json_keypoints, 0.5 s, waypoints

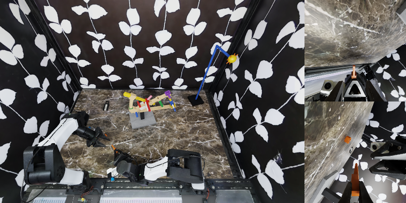R 161 144 103, 73 62 -29, -8 50 86, 11. L 204 211 126, -10 -67 -73, 68 -59 44, 36. Camera -118 -48 892, 64 -1 -77, 0 -100 1
{"right": {"points": [73.5, 70.3, 137.9, 162.6, 136.2, 89.4, 160.1, 152.0, 116.3]}, "left": {"points": [216.5, 291.9, 213.9, 223.0, 195.1, 137.9, 184.9, 227.8, 113.5]}}

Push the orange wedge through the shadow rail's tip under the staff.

{"right": {"points": [71.8, 68.6, 133.3, 161.9, 134.3, 87.8, 160.4, 144.9, 104.7]}, "left": {"points": [216.5, 291.9, 213.7, 223.2, 194.9, 137.8, 184.5, 227.9, 113.3]}}
